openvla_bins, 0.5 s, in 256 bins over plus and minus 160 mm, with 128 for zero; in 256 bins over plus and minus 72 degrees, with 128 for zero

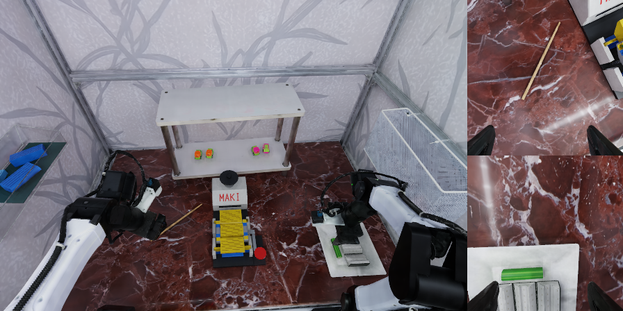R 325 244 791, -24 62 74, -1 -77 64, 81. L -245 194 711, 17 32 93, 93 26 -26, 87. Camera 828, 0 -70 -72

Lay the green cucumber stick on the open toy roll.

142 141 127 125 131 129 235 128 128 128 128 128 128 251
